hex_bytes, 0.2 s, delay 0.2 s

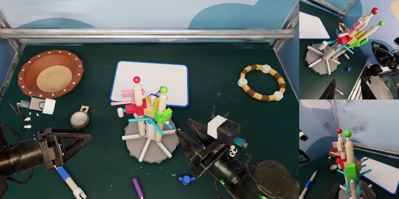R 87 447 210, -64 1 77, 77 8 64, 34. L -148 471 202, 86 25 45, 47 -72 -51, 42. Camera 703, 1 84 54, 100 -1 0

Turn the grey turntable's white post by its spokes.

7DC8117AF7DE75F981AF98008008008008008008F4
